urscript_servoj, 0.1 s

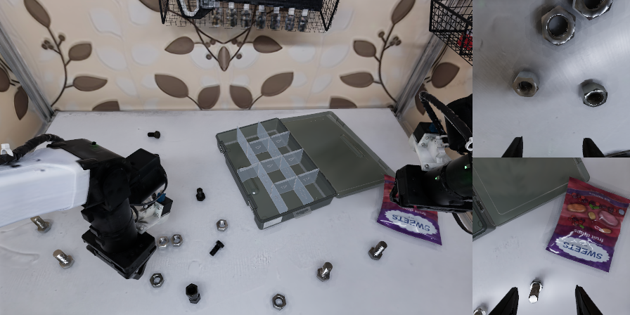R joints -8 74 58 -50 1 0, 296 -345 142, 40 -6 -91, -14 -99 0, 50. L joints -32 95 63 -67 -2 1, 216 178 62, -11 10 -99, -54 -84 -2, 50. Camera 10 -13 571, 68 -2 -74, -3 -100 0
servoj([-0.1311, 1.2993, 1.0197, -0.8733, 0.0122, 0.0061]) # right
rq_move(120) # right
servoj([-0.5621, 1.6612, 1.1001, -1.1637, -0.0291, 0.0105]) # left
rq_move(119) # left

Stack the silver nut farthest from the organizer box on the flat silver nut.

rq_move(121) # right
servoj([-0.6563, 1.4606, 0.9411, -0.9454, -0.0289, -0.1608]) # left
rq_move(121) # left
